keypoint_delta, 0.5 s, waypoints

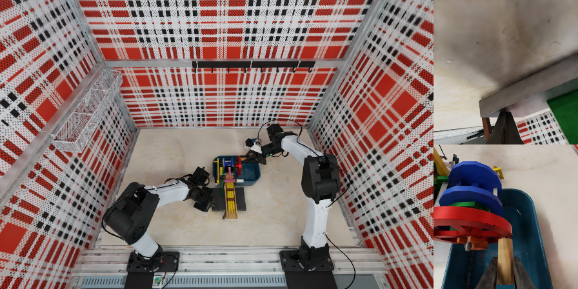R 145 767 545, -81 59 -1, -1 1 100, 15. L -14 860 350, 52 85 0, 41 -25 88, 0. Camera 895, 0 77 64, 100 0 0

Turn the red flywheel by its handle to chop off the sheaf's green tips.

R500461475498497514498497484 L493518491484510492484508492
